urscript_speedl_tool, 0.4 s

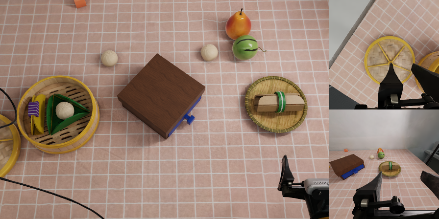R 310 755 179, 1 30 95, 100 -1 -1, 99. L -530 833 281, -19 95 26, 79 0 61, 50. Camera 941, -2 93 38, 100 2 0

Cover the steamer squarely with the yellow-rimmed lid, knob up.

speedl(in_tool([0.000, 0.000, 0.000, 0.00, 0.00, 0.00]), a=5) # right
rq_move(0) # right
speedl(in_tool([0.001, -0.025, 0.007, 0.03, 0.00, -0.05]), a=5) # left
rq_move(126) # left
